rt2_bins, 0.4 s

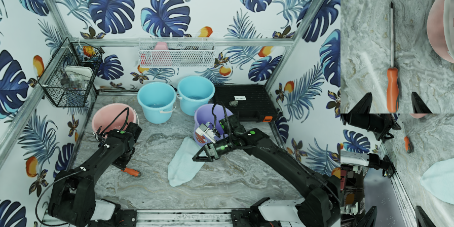R 193 -49 219, -15 85 -50, 54 -35 -76, 54. L 227 287 103, 10 29 -95, 94 -35 0, 54. Camera -133 66 902, 63 -1 -78, 0 -100 1

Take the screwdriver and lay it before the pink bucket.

1 128 128 128 128 128 128 109 128 128 128 128 128 128 109
